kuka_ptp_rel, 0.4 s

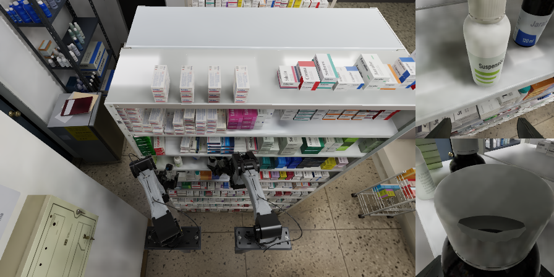R joints 9 195 95 76 -41 -16, 448 11 37, 58 75 -31, 79 -61 -1, 74. L joints 27 185 64 79 39 30, 370 242 40, 80 -29 -52, -34 -94 -1, 65. Camera -89 45 1226, 51 0 -86, 0 -100 1

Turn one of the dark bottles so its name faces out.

R: PTP_REL {A1 -0.11, A2 -0.04, A3 -0.12, A4 0.02, A5 -0.05, A6 -0.04}
R: GRIP(74.3)
L: PTP_REL {A1 -0.19, A2 -0.07, A3 -0.10, A4 0.05, A5 -0.39, A6 -0.25}
L: GRIP(64.0)
